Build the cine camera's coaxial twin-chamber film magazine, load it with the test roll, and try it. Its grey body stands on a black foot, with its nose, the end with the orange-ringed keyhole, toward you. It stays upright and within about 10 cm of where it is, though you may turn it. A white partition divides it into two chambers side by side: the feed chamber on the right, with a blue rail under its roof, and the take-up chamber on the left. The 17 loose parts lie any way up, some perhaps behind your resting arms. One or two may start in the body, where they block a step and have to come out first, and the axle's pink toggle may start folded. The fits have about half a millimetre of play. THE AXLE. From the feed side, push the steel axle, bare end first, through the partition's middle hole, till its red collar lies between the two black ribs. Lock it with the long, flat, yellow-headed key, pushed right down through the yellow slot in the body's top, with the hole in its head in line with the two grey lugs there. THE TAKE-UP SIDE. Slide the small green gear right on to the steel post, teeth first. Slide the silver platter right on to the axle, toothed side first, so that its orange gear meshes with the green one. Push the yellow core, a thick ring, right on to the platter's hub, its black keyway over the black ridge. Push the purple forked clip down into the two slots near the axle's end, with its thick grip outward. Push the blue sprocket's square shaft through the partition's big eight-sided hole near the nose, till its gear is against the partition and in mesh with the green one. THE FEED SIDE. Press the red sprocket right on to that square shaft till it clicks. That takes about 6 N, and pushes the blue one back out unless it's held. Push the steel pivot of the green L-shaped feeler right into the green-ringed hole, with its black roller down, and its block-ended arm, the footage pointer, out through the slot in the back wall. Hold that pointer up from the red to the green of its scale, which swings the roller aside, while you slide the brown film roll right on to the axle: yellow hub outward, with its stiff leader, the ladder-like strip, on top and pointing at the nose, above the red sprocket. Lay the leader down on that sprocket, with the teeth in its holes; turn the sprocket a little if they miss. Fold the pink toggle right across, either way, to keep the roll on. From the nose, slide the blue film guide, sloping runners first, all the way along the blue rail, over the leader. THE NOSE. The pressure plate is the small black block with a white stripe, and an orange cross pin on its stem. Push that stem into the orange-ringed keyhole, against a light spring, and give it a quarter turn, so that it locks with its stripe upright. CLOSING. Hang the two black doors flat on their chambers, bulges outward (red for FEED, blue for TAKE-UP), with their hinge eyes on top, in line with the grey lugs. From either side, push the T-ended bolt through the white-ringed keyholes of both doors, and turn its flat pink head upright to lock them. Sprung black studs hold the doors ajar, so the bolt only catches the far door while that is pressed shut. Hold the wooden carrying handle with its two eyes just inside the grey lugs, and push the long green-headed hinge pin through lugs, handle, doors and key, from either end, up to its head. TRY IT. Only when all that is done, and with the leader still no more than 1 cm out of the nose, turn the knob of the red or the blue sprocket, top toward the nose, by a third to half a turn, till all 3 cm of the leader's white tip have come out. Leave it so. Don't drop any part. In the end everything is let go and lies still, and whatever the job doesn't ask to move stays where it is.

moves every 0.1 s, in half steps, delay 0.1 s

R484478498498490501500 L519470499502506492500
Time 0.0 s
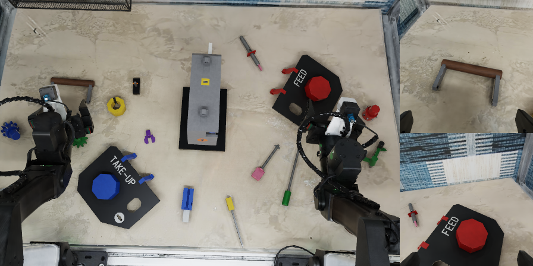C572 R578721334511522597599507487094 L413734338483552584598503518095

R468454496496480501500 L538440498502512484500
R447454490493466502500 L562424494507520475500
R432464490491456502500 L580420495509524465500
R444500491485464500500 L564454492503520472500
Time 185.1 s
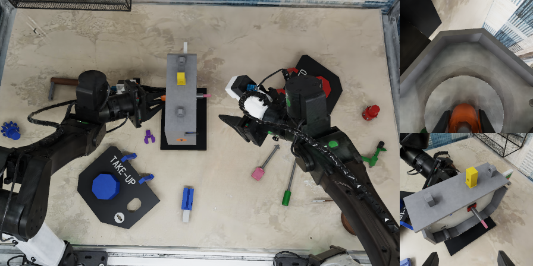C572 R515691322428551547553497585057 L480720340590528535498424565024

L474502497
L476502498
L476502498495500497490
L476502498495500497490
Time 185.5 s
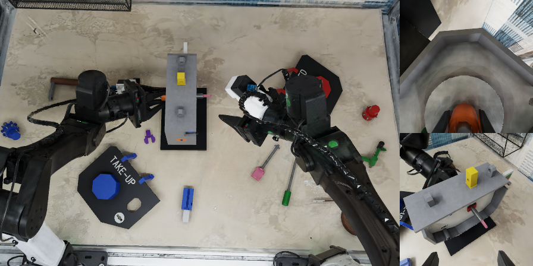C572 R515691322428551547553497585057 L480720340590528535499424565024

L476502498495500497490
L478502496
L485502496
L488500497
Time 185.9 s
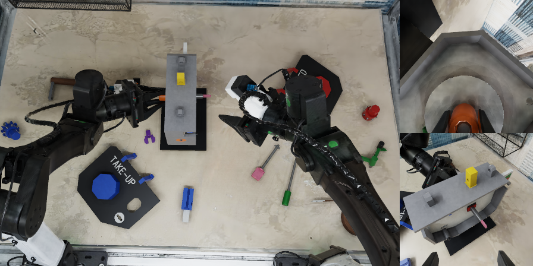C572 R515691322428551547553497585057 L478720340590527533498425566024

L490500497
L492500498
L494500500
L496500501
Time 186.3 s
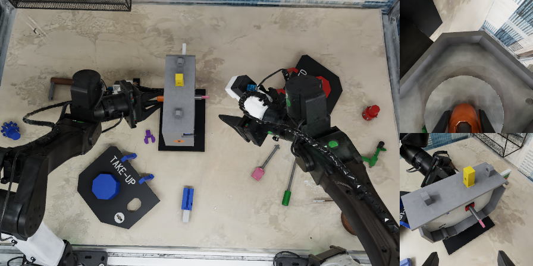C572 R515691322428551547553497585057 L478720339591527533498425566024

hold
hold
L501500498508496500490
L503500497518496501490
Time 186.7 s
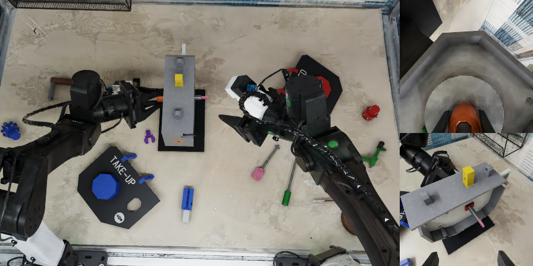C572 R515691322428551547553497585057 L477720339591526533498425566024

L503498495527496501490
L505498495531496502490
L507498498524498502490
L509498498516500502490
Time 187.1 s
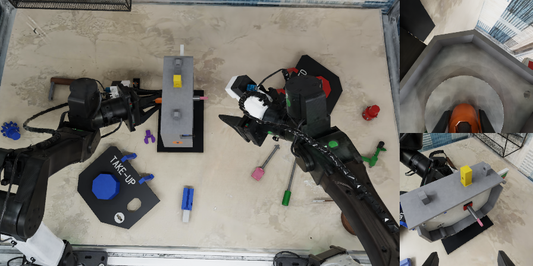C572 R515691322428551547553497585057 L476720338590522538496417556024

L511498499508502502490
L513498499506502502490
L513498499
L513498499
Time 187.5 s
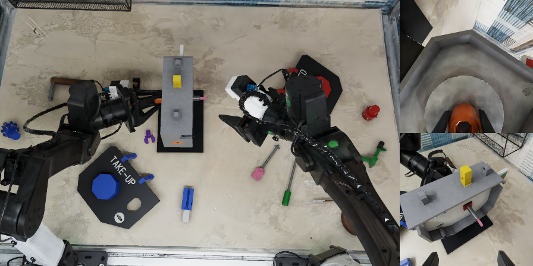C572 R515691322428551547553497585057 L476720338590522539496416555024

L510498501
L508498502
L508498502
L508498502
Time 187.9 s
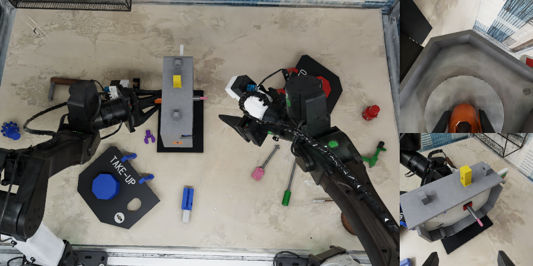C572 R515691322428551547553497585057 L476720338589522539497416554024

L508498502
L506498502
L503498503
hold
